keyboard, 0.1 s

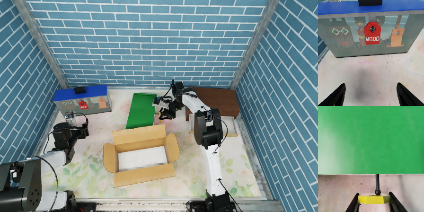R 30 814 606, -64 77 2, 7 4 100, 39. L -401 769 506, -11 41 90, 99 0 12, 75. Camera 875, 2 77 64, 100 -2 0

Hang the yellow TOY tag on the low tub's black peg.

R> x39
